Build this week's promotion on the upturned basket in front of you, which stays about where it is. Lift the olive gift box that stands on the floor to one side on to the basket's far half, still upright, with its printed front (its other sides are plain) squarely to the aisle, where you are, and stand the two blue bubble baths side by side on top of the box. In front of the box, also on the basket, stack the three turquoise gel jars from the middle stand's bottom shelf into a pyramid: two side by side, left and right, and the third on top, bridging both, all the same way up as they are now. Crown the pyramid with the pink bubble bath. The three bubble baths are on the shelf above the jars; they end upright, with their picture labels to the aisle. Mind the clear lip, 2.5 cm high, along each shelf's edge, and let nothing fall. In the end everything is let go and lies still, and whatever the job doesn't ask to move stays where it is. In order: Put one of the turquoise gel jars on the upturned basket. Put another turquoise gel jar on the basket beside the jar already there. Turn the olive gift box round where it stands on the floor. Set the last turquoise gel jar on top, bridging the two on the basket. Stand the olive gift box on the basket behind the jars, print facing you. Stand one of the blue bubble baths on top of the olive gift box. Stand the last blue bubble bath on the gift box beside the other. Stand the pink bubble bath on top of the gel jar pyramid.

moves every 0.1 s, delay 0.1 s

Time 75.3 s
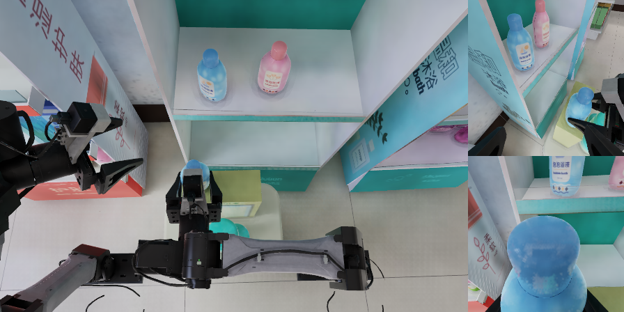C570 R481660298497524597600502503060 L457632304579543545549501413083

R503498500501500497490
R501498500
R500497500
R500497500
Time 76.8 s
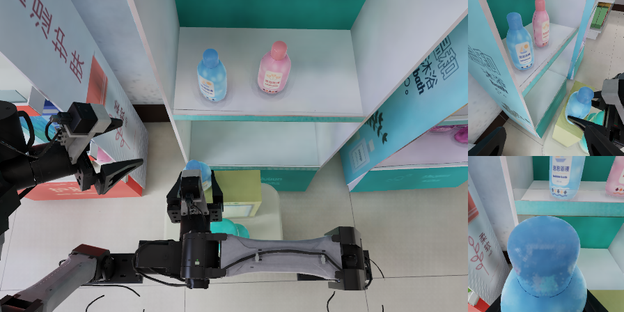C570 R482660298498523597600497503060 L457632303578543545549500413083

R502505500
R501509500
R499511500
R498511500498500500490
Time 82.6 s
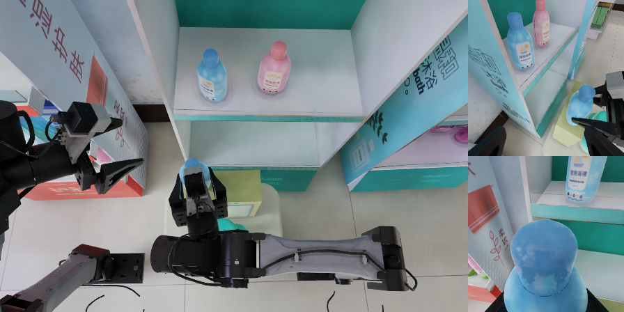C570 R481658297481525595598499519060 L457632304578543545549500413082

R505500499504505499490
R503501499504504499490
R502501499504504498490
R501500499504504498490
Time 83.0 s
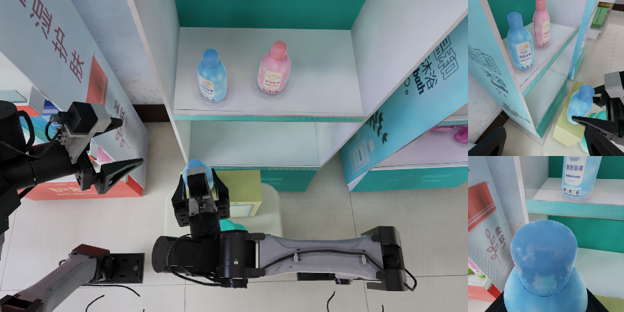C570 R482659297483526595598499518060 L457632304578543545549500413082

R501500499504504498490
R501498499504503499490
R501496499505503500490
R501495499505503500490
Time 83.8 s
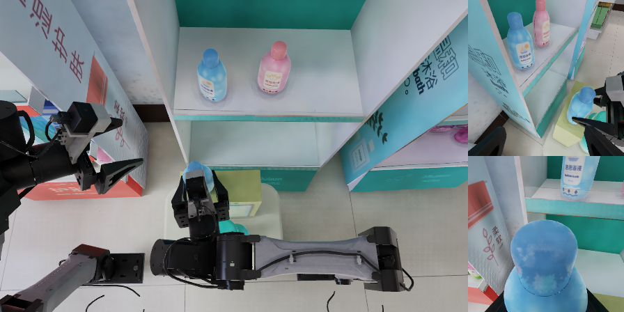C570 R482660297485524596599497516060 L457632304578543545549500413082

R500497500
R500497500
R500496500
R500497500
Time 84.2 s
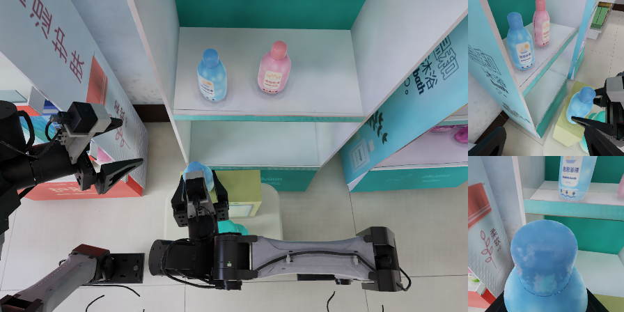C570 R482660297487523596599497515060 L457632304578543545549500413082

hold
hold
hold
hold
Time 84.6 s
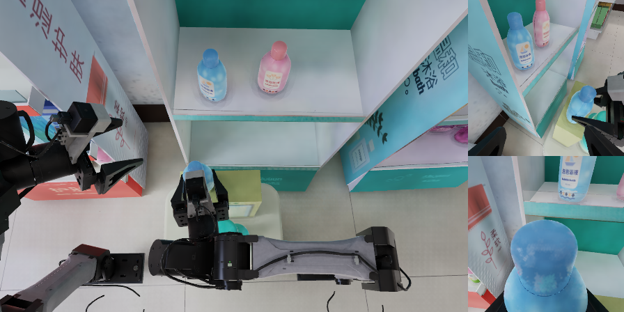C570 R483659297487523596599497515060 L457632304578543545549500413082

R500504500
R500507500
R500511500
R500514500
R499517499499499499490
R498519499498498499490
R498515499498498499533
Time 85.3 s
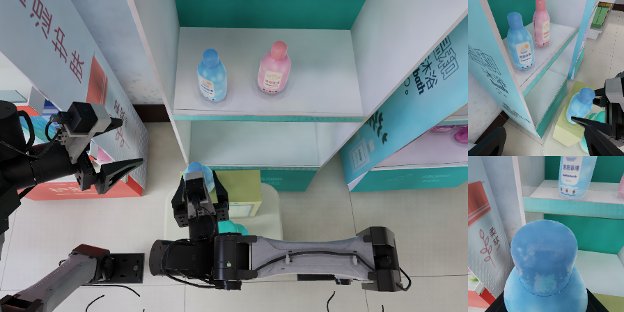C570 R483661297487523597599496514060 L457632304578543545549500413082

R498514499498498499533
R499514499497498499526
R500514499497498498500
R500514499497498497500
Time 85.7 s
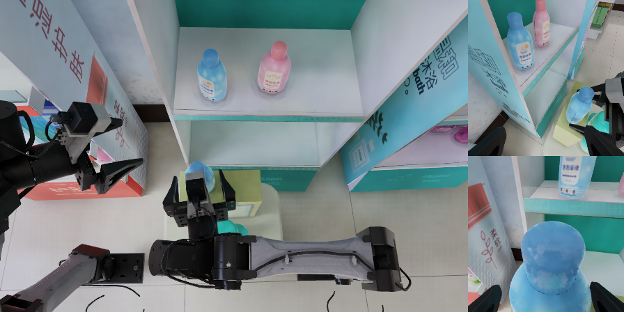C570 R482661297487522597599498514092 L457632304578543545549500413082

R500514499497498497500
R500499487498492498500
R501481476498486499500
R502463470499483501500
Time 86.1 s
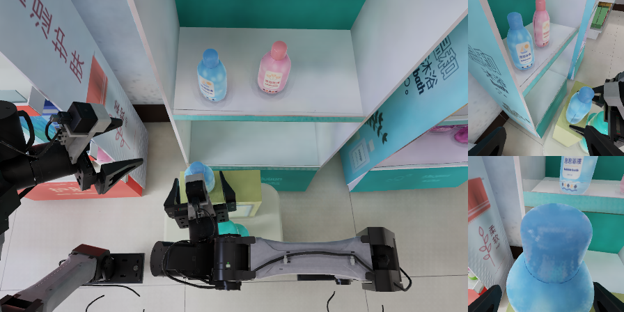C570 R482663296485523596598495517092 L457632304578543545549500413082

R505448472501484503500
R505453489503493503494
R501461502504500501494
R495461520503504500493
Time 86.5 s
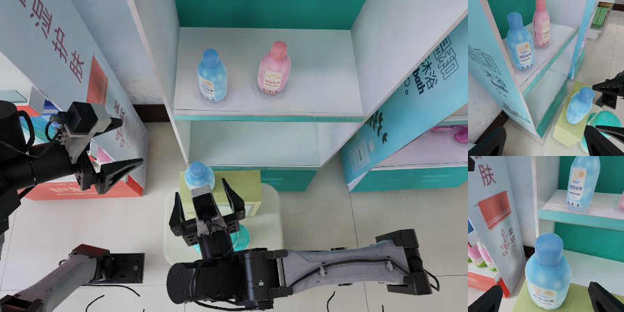C570 R484651288472521594596498529088 L457632304578543545549500413082

R493458532502506499500
R491467536501505497500
R490476531499501496500
R491484530497497494495
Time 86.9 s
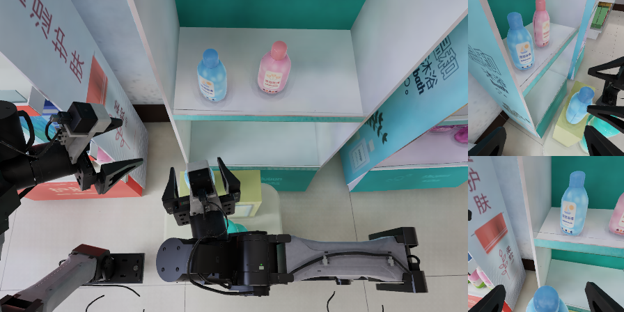C570 R483638296479518596598501522083 L457632304578543545549500413082

R491484535495496495495
R492486532495496496500
R499491532494495496500
R505498532493494494500
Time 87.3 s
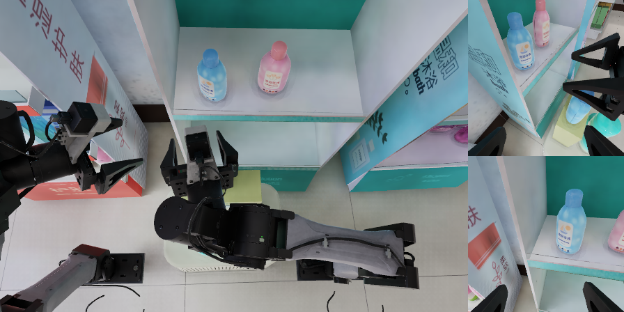C570 R483632307481520596598502519079 L457632304578543545549500413082

R508500534493493494500
R507498526494494496500
R506496519495493497500
R506495514496493498500
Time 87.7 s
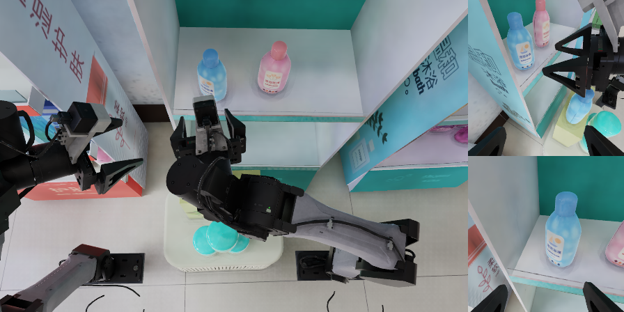C570 R487633318483526595598498519079 L457632304578543545549500413082

R508494514496493499500
R510492513497495500500
R509491510498495501500
R508489506498495501500
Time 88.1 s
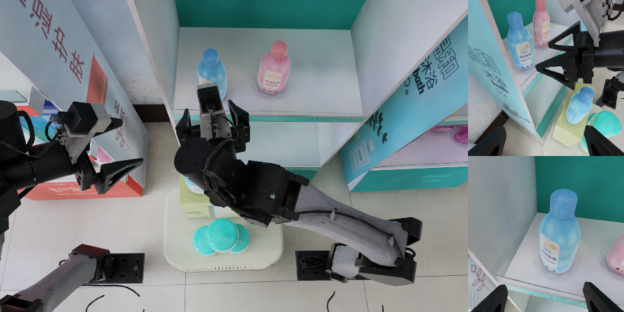C570 R489635323482530594598496520079 L457632304578543545549500413082

R508488505499495501500
R509487505499495502500
R509486504499495502500
R510486504499496502500
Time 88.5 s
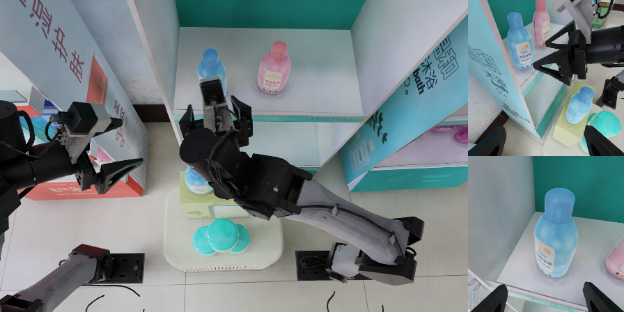C570 R490635326481532593598496521079 L457632304578543545549500413082

R507486502500496502500
R505486499500496502500
R504486498500496503500
R504485498501496503500
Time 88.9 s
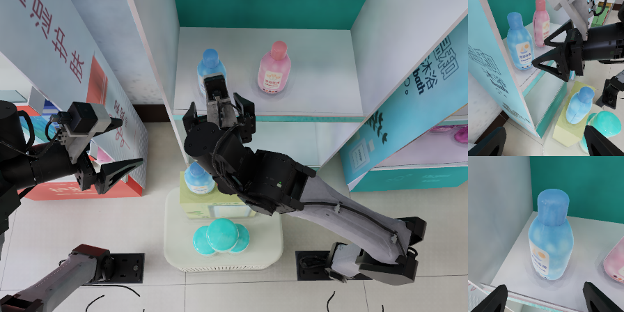C570 R491636327481533593598495521079 L457632304578543545549500413082

R504485498501496503500
R504485498501496503500
R504486498501497503500
R502489499501498503500
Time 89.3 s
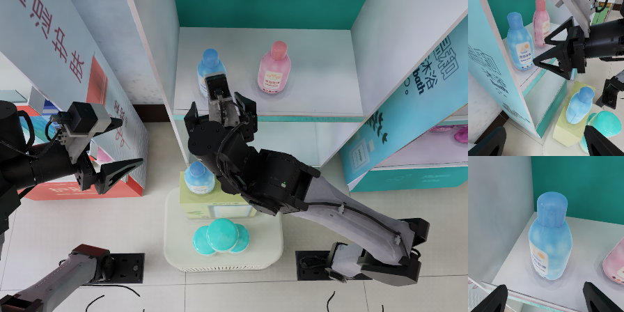C570 R492634327479533592597496523079 L457632304578543545549500413082

R500494500
hold
hold
hold
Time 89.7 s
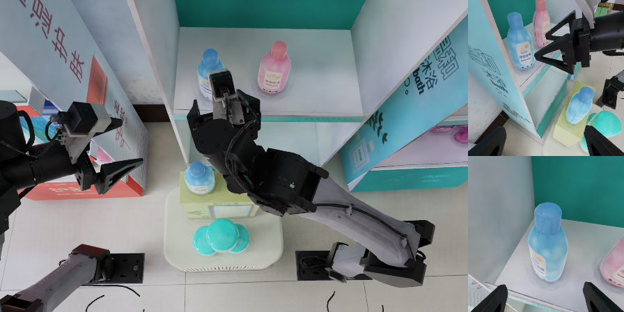C570 R493632327477532592597498525079 L457632304578543545549500413082

hold
R498505515
R496510529
R492514539
R485520542
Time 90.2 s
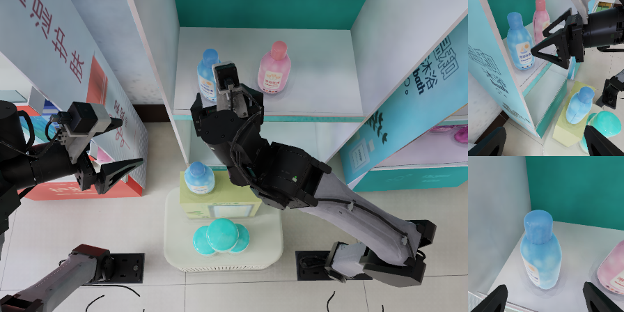C570 R495631331478531593597499523079 L457632304578543545549500413082

R478525535499497498500
R477523528498497498500
R482515517499497499500
R486509510
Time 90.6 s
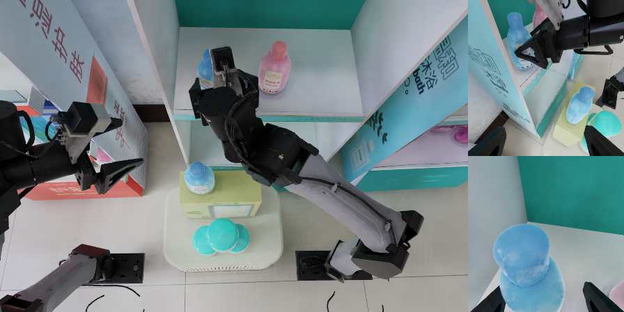C570 R492636341479532592597498523079 L457632304578543545549500413082

R489505506
R490505505
R491506505
R491506505
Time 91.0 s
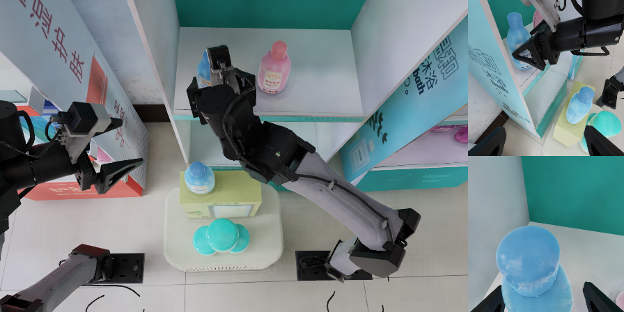C570 R491636342478532592597498524079 L457632304578543545549500413082

R492506505
R494506503
R497503502500500499460
R499500500500500500460
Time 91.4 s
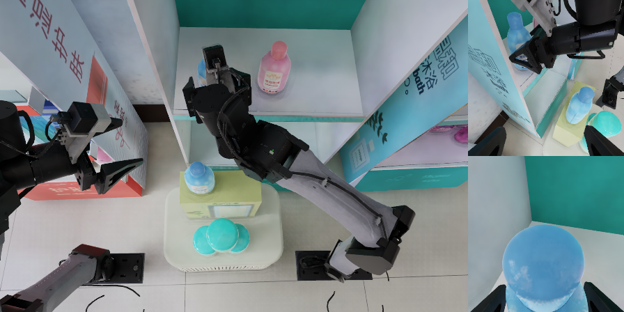C570 R489638343477533592597498525070 L457632304578543545549500413082

R500499500500500500473
R500499500500500500480
R500499500500500500480
R500499499500500500480
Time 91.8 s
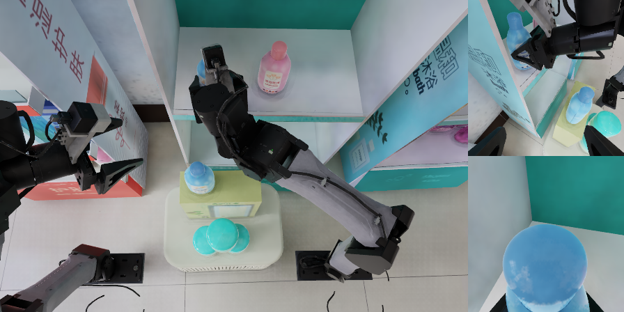C570 R489638343477533592597498525054 L457632304578543545549500413082

R501492499
R501484499
R501471499
R503459498
R506467497
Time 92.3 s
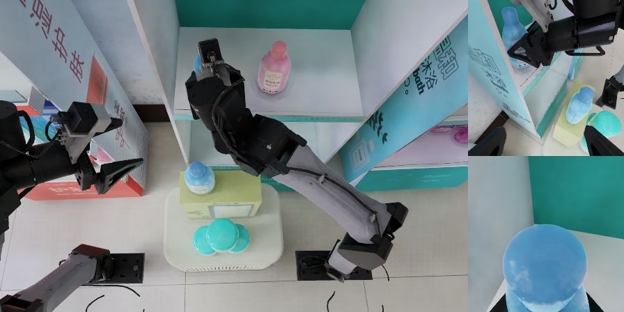C570 R487633344477533592597498525054 L457632304578543545549500413082

R508483495
R507501495498501497490
R505504497498501497490
R504500498
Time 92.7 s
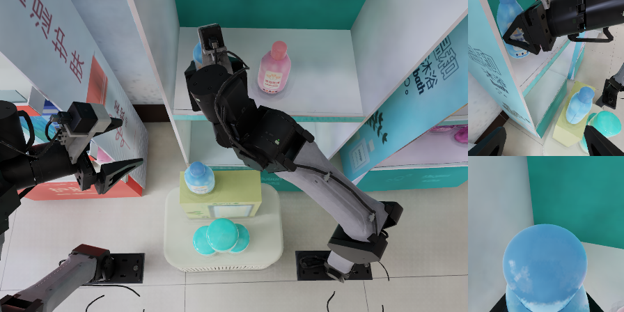C570 R488627344477533592597498525054 L457632304578543545549500413082

R504497498
R504494498
R504494499
R504494499
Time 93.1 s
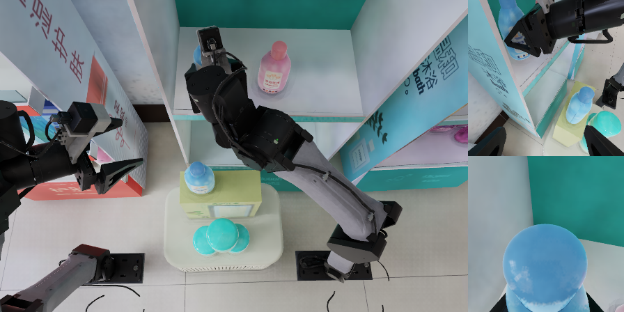C570 R488628344477534591597497525054 L457632304578543545549500413082

R504494499
R504494499
R504494499
R504494499
R507487486501497502490
R510480474501493502490
R511477469501491502490
R512481458501487501490
R510491453500484499490
R505502453498482497490
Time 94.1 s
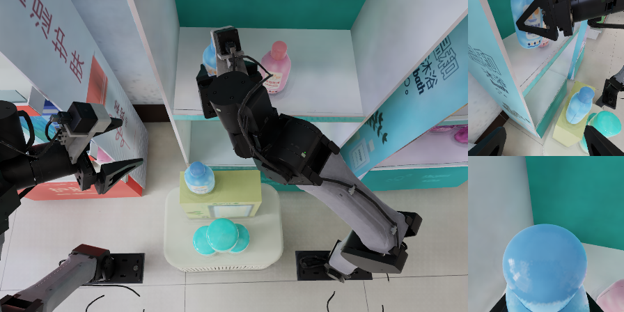C570 R494620335472530591596500530054 L457632304578543545549500413082

R501512455498482497490
R499522456498483497490
R496524466498486496490
R493520472500487499490
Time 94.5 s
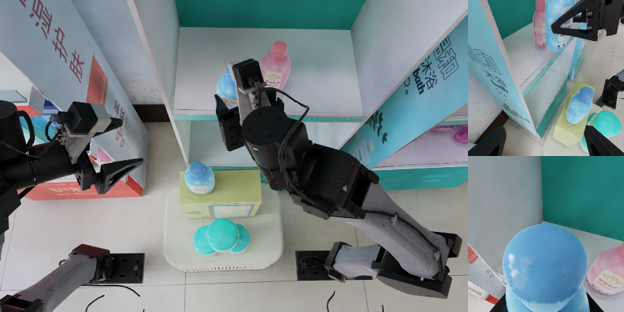C570 R500622321461533586591498542054 L457632304578543545549500413082

R492517476501488501490
R495526471501487501490
R497528467501486501490
R498527466501486503490
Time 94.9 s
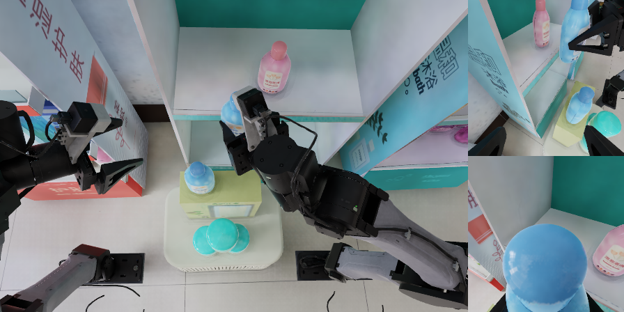C570 R502630313455535582587497549054 L457632304578543545549500413082

R498527469501485503490 L514496502500498499500
R496530472502485504490 L528493504501496498500
R493524480502487503490 L526492506501496498500
R490521483501488502490 L526490514502490498500
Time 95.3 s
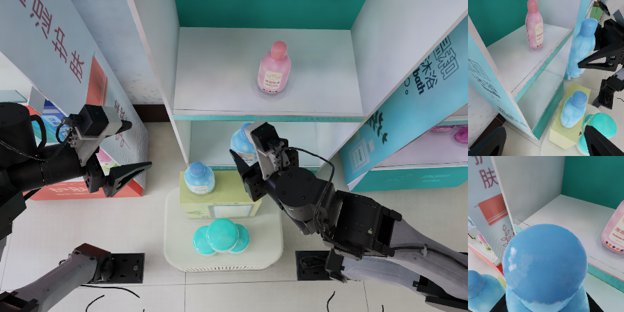C570 R506640304447535577582497558054 L463631301580543542546500411082

R488516486501488503490 L528490521501487498500
R490519486501489503490 L537488519502488497500
R490526485501488502490 L537483523503486496500
R490530484501488502490 L536480526504485495500
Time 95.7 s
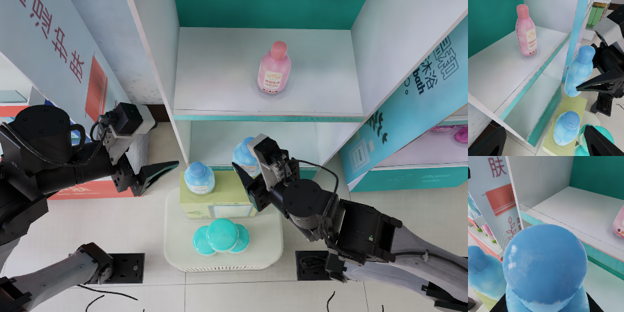C570 R507646301442535574578498562054 L474631303579544543548500412082

R488532484501488502490 L534475525505485493500
R485529487501490502490 L534476527505486493500
R483524491502492503490 L535478529505487493500
R482521493502493504490 L535479530505488493500
